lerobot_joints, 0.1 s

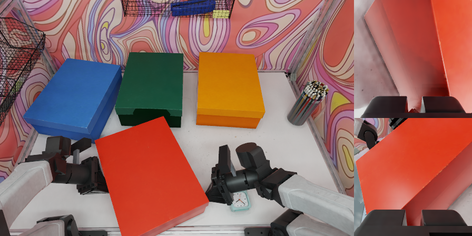R joints 32 60 16 -3 -50 -11, 110 -93 60, -2 88 -47, 89 -21 -42, 0. L joints 6 64 26 -40 39 -3, 144 212 50, 23 -60 -76, 1 -78 62, 1. Camera -110 3 768, 60 -1 -80, -2 -100 1
{"right_j1.pos": 31.6, "right_j2.pos": 60.0, "right_j3.pos": 15.9, "right_j4.pos": -2.9, "right_j5.pos": -49.5, "right_j6.pos": -11.0, "right_grip.pos": 0, "left_j1.pos": 6.3, "left_j2.pos": 64.1, "left_j3.pos": 26.0, "left_j4.pos": -40.0, "left_j5.pos": 38.6, "left_j6.pos": -3.2, "left_grip.pos": 1}

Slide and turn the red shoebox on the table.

{"right_j1.pos": 35.6, "right_j2.pos": 58.6, "right_j3.pos": 12.1, "right_j4.pos": -0.8, "right_j5.pos": -46.7, "right_j6.pos": -5.8, "right_grip.pos": 1, "left_j1.pos": 8.2, "left_j2.pos": 67.1, "left_j3.pos": 27.1, "left_j4.pos": -39.6, "left_j5.pos": 46.9, "left_j6.pos": 8.0, "left_grip.pos": 2}
